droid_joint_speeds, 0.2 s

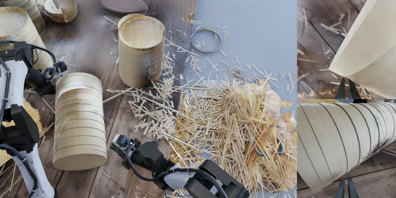R joints 56 119 53 52 -16 -4, 258 159 91, 29 93 -23, 95 -30 0, 5. L joints 23 129 125 -82 14 63, 434 449 128, 16 -18 -97, -65 -76 3, 5. Camera -26 -19 954, 51 8 -86, 16 -99 0

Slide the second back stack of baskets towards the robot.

[0.04, -0.03, -0.06, 0.04, 0.05, 0.01, 0.95, -0.06, 0.07, 0.12, -0.04, 0.12, -0.09, 0.96]
